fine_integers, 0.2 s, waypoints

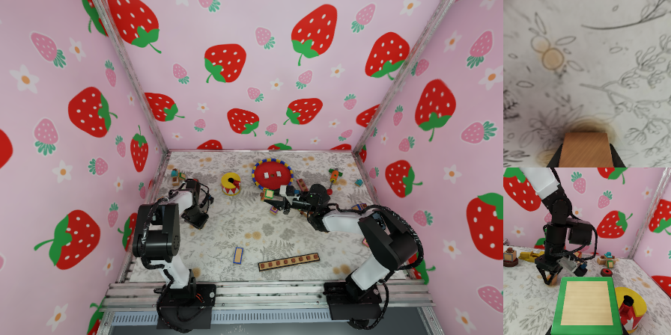R 299 8 219, 20 98 1, 95 -20 23, 31. L 277 306 15, 0 -2 -100, -51 -86 2, 31. Camera -114 86 904, 63 -2 -78, -2 -100 2
29908,756,21930,-12496,-12849,-15306,3089,27657,30603,1478,30116,-8226,26,3073

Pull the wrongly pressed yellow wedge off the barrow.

29916,760,21934,-12499,-12847,-15304,0,27658,30985,1351,30327,-8272,-81,4418
